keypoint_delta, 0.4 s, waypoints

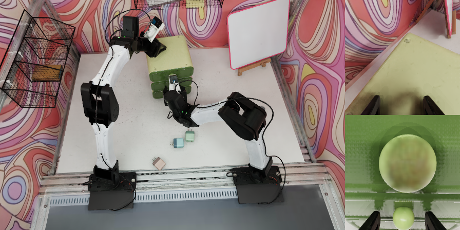R -19 820 590, -17 29 94, 98 0 18, 52. L -69 689 728, 63 56 55, 65 1 -76, 51. Camera 933, -2 88 47, 100 2 0

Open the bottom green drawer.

R507506472506500502497500499 L500507500496504501501507493
